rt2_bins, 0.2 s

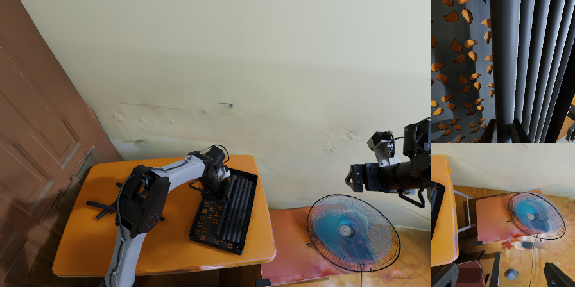R 283 -353 310, 49 -1 -87, 0 -100 1, 92. L 350 24 35, -10 -46 -88, -20 -86 47, 16. Camera -85 34 819, 68 4 -73, 6 -100 0

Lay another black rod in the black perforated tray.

0 128 128 128 128 128 128 0 127 128 127 128 129 128 255
